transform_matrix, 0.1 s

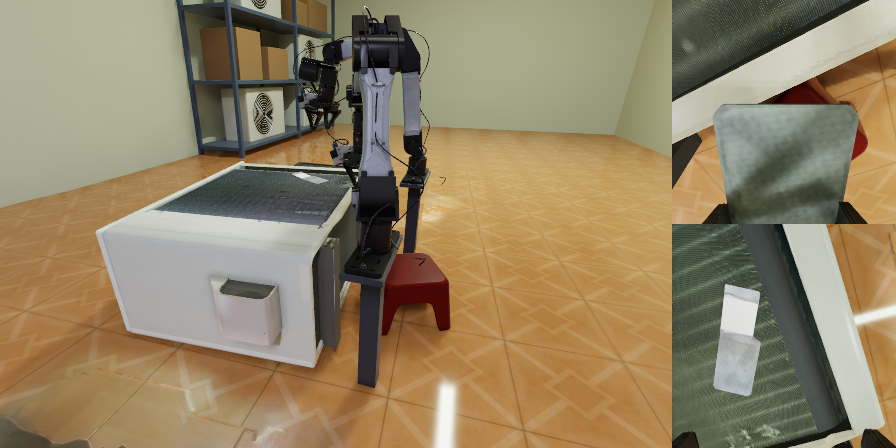R 347 -270 502, 20 -1 -98, -26 -96 -4, 83. L 112 -3 388, -3 1 -100, -36 -93 0, 55. Camera -136 929 664, 31 -87 -39, -94 -33 0
right matrix: 0.945 -0.261 0.195 0.347 -0.265 -0.964 -0.007 -0.270 0.190 -0.045 -0.981 0.502; gripper: 0.083
left matrix: 0.931 -0.363 -0.031 0.112 -0.363 -0.932 0.012 -0.003 -0.033 0.000 -0.999 0.388; gripper: 0.055

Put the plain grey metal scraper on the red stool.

right matrix: 0.938 -0.307 0.159 0.355 -0.307 -0.951 -0.025 -0.261 0.159 -0.025 -0.987 0.481; gripper: 0.082
left matrix: 0.946 -0.323 -0.015 0.082 -0.323 -0.946 0.011 0.003 -0.017 -0.006 -1.000 0.379; gripper: 0.044
